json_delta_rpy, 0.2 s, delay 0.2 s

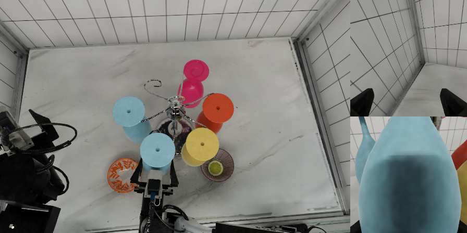R 250 57 155, 99 -15 0, -16 -99 -5, 81. L 329 365 325, 80 59 -13, 54 -80 -27, 92. Camera 162 26 802, 32 -5 -95, -8 -100 2

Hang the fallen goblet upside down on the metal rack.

{"right": {"position": {"x": 2.6, "y": -1.9, "z": -0.6}, "rotation": {"roll": 0.3, "pitch": 0.1, "yaw": -0.5}, "grip": 0.80}, "left": {"grip": 1.00}}
